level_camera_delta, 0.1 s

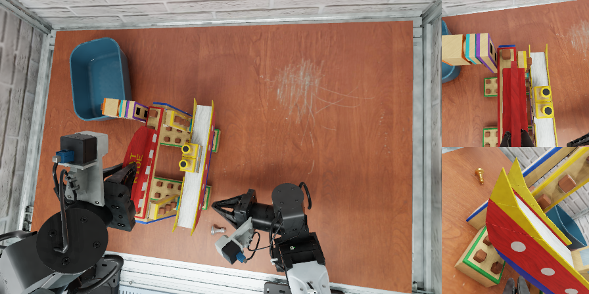R -105 584 -85, -95 27 13, -9 -68 73, 4. L -218 375 3, 9 75 65, 98 4 -18, 6. Camera 696, -16 98 10, 99 17 0

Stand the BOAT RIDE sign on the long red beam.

R500500500500500500501 L496501506505498498494
